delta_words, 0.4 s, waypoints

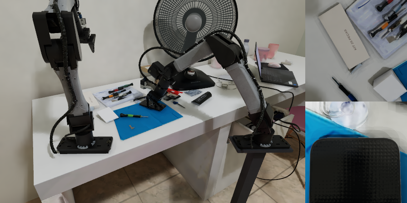R 0 495 876, -40 88 25, 55 0 84, 64. L -308 198 824, -2 89 45, 100 2 2, 93. Camera 514, 0 48 88, 100 -1 0

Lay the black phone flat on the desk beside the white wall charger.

R right 13 up 47 away 1 tipaway 0 close 17
